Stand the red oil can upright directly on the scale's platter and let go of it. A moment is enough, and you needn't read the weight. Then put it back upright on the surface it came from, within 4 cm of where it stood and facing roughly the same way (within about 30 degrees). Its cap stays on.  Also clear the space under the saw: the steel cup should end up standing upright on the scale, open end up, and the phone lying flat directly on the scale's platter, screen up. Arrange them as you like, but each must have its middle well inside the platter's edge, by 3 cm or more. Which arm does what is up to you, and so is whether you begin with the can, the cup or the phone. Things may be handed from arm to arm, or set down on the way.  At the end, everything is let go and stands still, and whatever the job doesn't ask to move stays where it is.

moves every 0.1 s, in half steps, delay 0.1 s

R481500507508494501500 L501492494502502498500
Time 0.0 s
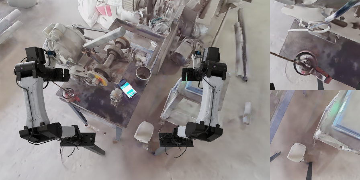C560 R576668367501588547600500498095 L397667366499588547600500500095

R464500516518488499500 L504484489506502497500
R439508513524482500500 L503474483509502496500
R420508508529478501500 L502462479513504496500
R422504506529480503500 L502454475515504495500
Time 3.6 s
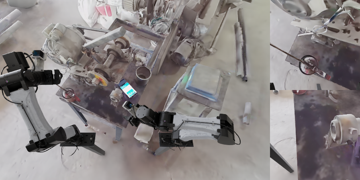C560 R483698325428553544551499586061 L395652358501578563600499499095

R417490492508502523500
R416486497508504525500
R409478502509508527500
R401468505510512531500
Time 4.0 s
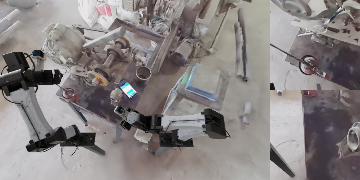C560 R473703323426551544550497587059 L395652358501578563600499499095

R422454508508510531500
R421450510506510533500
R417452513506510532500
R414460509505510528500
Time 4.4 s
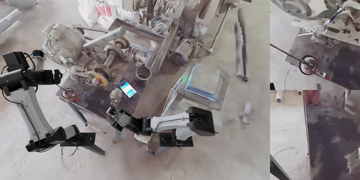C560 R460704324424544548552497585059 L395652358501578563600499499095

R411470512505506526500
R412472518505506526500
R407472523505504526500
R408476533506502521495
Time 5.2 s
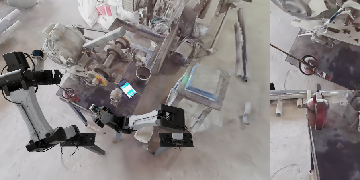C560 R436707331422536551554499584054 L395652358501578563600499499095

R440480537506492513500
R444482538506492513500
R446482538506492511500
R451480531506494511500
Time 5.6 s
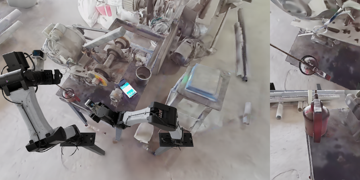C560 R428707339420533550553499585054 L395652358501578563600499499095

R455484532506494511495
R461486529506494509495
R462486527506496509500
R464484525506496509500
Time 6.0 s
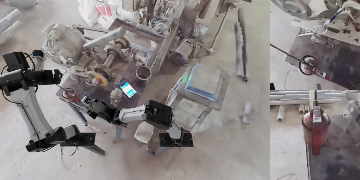C560 R423707343419531550552498586050 L395652358501578563600499499095

R469486520504496509500
R471486519504496509500
R475488517504498509500
R476486516504498509500
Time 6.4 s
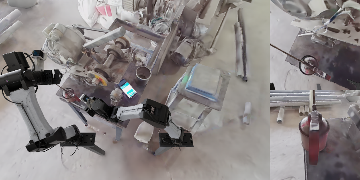C560 R420707347418530550551498586050 L395652358501578563600499499095

R476484516506498509500
R479484518506498509500
R480484516506500509500
R484486511503500508500
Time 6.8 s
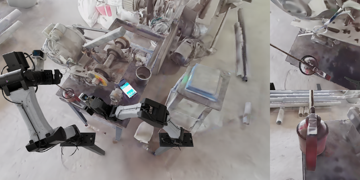C560 R418708349418529550552498586050 L395652358501578563600499499095

R487486506503498508500
R489486504503498508500
R489486504503498508500
R489486504503498508500
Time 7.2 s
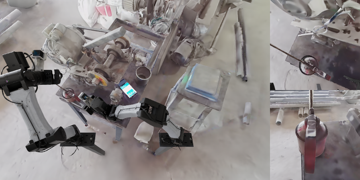C560 R418707350418528550551497586050 L395652358501578563600499499095

R491488504501498506500
R494490503
R496494501
hold
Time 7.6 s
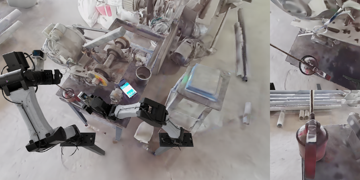C560 R417706350417525550551498586050 L395652358501578563600499499095

hold
hold
R502504498
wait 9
R492508503
R483514507500500498500
R468516514
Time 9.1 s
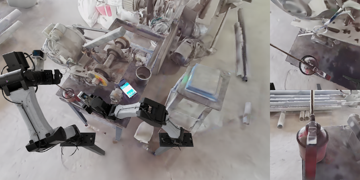C560 R416706350417525550551498586050 L395652358501578563600499499095

R456514518500498498500
R457510520
R463508521
R471506517
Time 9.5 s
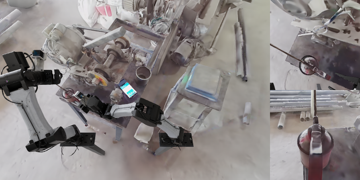C560 R410708352416525549550499586050 L395652358501578563600499499095

R474506515500500498500
R483506509500498498476
R493508505502498498476
R499508504499500496488
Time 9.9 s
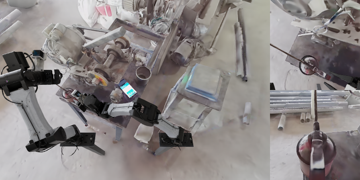C560 R406708354416524549550499587027 L395652358501578563600499499095

R499504504
R499504504
R499504504
R499504504502500498473
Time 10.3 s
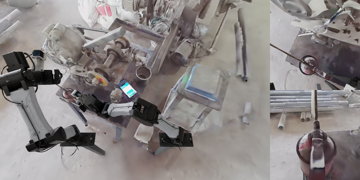C560 R406708354416525549550499587027 L395652358501578563600499499095

R501506504502500498473
R502500500501500496484
R501496496501502496484
R503482485501502496484
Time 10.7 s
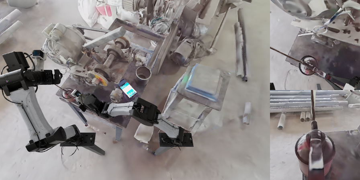C560 R406708355416525549550499586016 L395652358501578563600499499095

R505470473
R508460466
R510452452500500500490
R508452456
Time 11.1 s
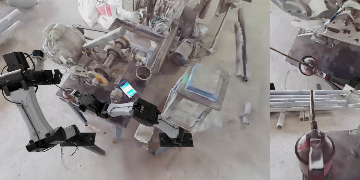C560 R406708354418526551552498585016 L395652358501578563600499499095

R508454466
R507454472501496504490
R506456477501496506490
R506456477501496506490
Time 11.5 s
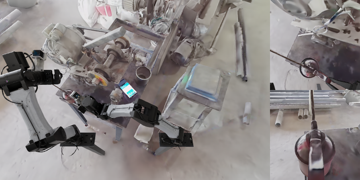C560 R406708352418528551552497585016 L395652358501578563600499499095

R506456477501496506490
R504456479501496506490
R500458486501498508490
R495460495502498512490
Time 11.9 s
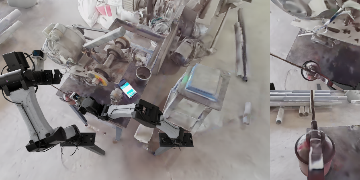C560 R408707349419531549550496586016 L395652358501578563600499499095

R494460503502500514490
R495460507502500514490
R495462507502500514490
R495462507502502514490
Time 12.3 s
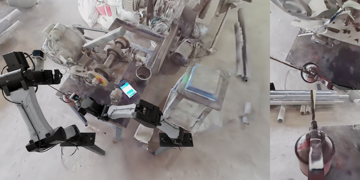C560 R407707348418531547549496587016 L395652358501578563600499499095

R497464509502502512490
R498464511504504511490
R498468511504504511490
R497476509502504510490
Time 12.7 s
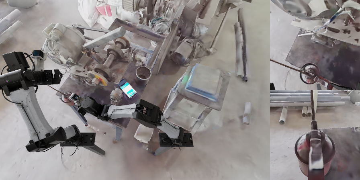C560 R407705347417529547549497587016 L395652358501578563600499499095

R499486506501504506490
R501496506
R501502504
R501502504
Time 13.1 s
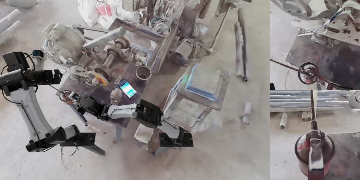C560 R407702348416525548550498587016 L395652358501578563600499499095

hold
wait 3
R514500487500496498490
R528498477498492498490
R554502462497490496490
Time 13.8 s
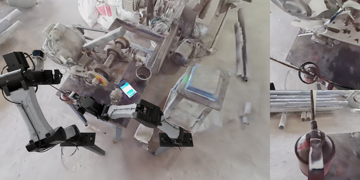C560 R408703348417526549550498587016 L395652358501578563600499499095

R569502451495488497490
R566502448495486497490
R565504442495484497490
R564510438495482495490
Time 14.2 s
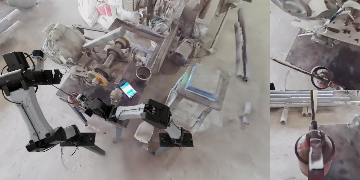C560 R419702343416529546548498588016 L395652358501578563600499499095

R564516438493484493490
R566520439493484493490
R569522441493484493490
R569528443494484491490
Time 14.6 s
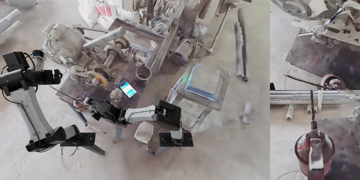C560 R431700336415532541543499590016 L395652358501578563600499499095

R572530447494484491490
R572530449495482493490
R572532451494482491490
R575534454494482491490
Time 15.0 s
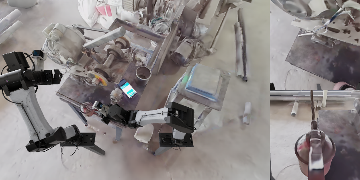C560 R445701329413535535538501593016 L395652358501578563600499499095

R576534456494482491490
R578540460496482489490
R581548465496482487490
R584556467495482485490
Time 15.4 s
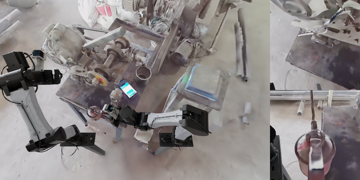C560 R456699324411533530533503594016 L395652358501578563600499499095

R588564470495482483490
R590568472496482478490
R590568472496482478490
R588568470496482478490
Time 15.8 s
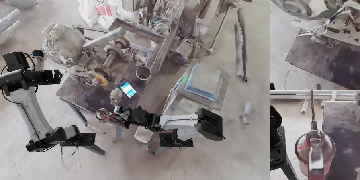C560 R470700322410533526529504596016 L395652358501578563600499499095

R588570470494482479490
R590572470494482477490
R566572472494484477490
R561570475494484477490
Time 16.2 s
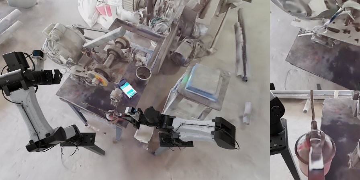C560 R483701321409533524527503596016 L395652358501578563600499499095

R559570477492486477490
R566570482490488477490
R566568484490490477490
R560568485488490478490
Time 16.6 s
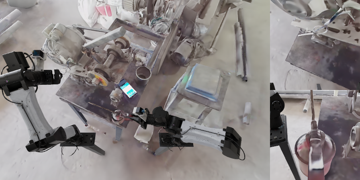C560 R494701322408532525527503596016 L395652358501578563600499499095

R558570486486488478490
R559570491486492478490
R558564496484494480490
R556556508487500484490
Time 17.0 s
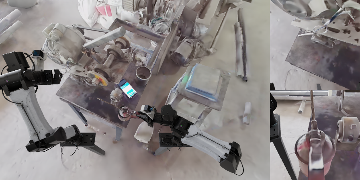C560 R503701325410531530532502595016 L395652358501578563600499499095

R552550521487504486490
R537550514485500486490
R532550519483502487490
R530540523486506490490
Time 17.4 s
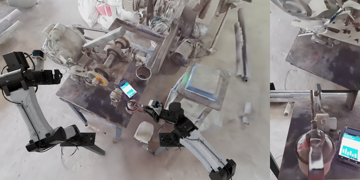C560 R513700333415530543545499589016 L395652358501578563600499499095

R532534531486510492490
R540530542488518492490
R543528545486520492490
R535524536489514494490
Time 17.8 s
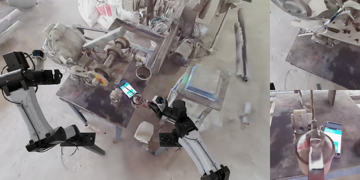C560 R522702343424532557560499580016 L395652358501578563600499499095

R539518538489518496490
R542508539491520497490
R530504529494514499490
R538502532494520499490
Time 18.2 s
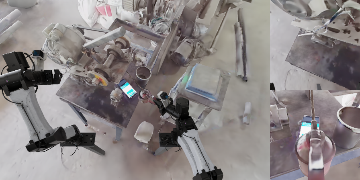C560 R531703350436534569573500568016 L395652358501578563600499499095

R549504536494526499490
R562506538492532499490
R570504538492538499490
R567502537492540501490
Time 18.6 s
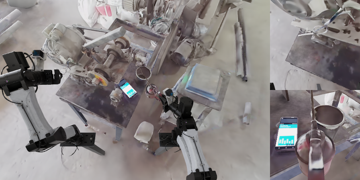C560 R541703356451534580585498553016 L395652358501578563600499499095

R567500535494540503490
R569496534496540503490
R571494536497540505490
R576492539499540504490
